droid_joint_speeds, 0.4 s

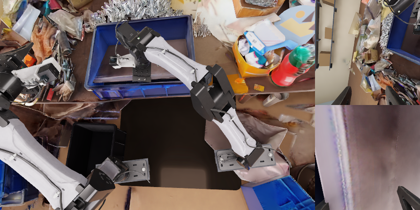R joints 40 133 124 -66 -5 -43, 378 109 101, 11 23 -97, 99 -12 8, 88. L joints 40 75 98 -63 52 107, 312 325 415, 86 -30 -41, -46 -14 -87, 51. Camera 10 -3 873, 27 8 -96, -11 -99 -11

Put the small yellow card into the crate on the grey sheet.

[0.09, -0.23, -0.02, 0.05, 0.30, 0.04, 0.04, 0.00, 0.00, 0.00, 0.00, 0.00, 0.00, 0.43]
